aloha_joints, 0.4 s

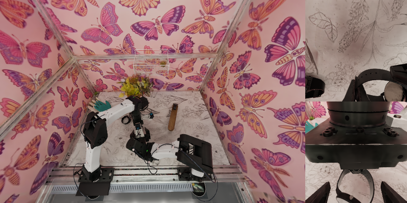R joints 73 103 49 14 53 33, 246 45 115, 90 20 -39, 23 -97 1, 81. L joints -38 122 104 -78 6 37, 292 55 102, -15 -3 -99, -95 -26 15, 7. Camera -53 -51 798, 64 0 -77, -1 -100 -1
[-0.670, 2.125, 1.814, -1.369, 0.104, 0.654, 0.07, 1.272, 1.804, 0.863, 0.237, 0.926, 0.578, 0.85]

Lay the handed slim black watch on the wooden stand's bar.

[-0.670, 2.125, 1.814, -1.369, 0.104, 0.654, 0.00, 1.261, 1.831, 0.856, 0.270, 0.899, 0.564, 0.86]
